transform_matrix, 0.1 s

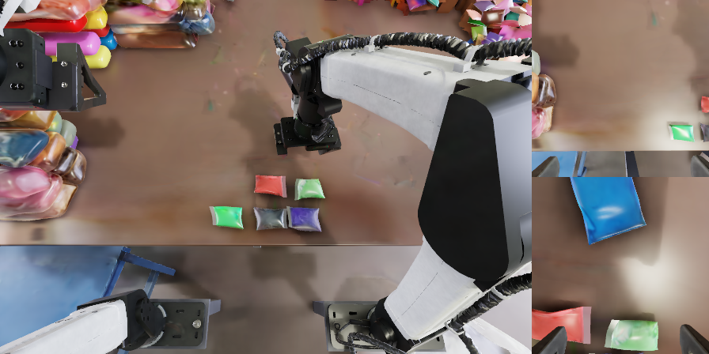R 342 -78 72, 3 2 -100, 12 -99 -1, 81. L 275 260 315, 44 0 -90, 0 -100 0, 93. Camera 55 -1 549, 42 1 -91, 1 -100 0
right matrix: 0.992 0.119 0.029 0.342 0.119 -0.993 0.016 -0.078 0.031 -0.012 -0.999 0.072; gripper: 0.081
left matrix: 0.896 0.000 0.443 0.275 0.001 -1.000 0.000 0.260 0.443 0.000 -0.896 0.315; gripper: 0.093

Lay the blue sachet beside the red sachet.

right matrix: 0.962 0.272 -0.018 0.372 0.272 -0.962 -0.002 -0.071 -0.018 -0.003 -1.000 0.073
left matrix: 0.897 0.000 0.443 0.275 0.000 -1.000 -0.001 0.260 0.443 0.001 -0.897 0.315; gripper: 0.094
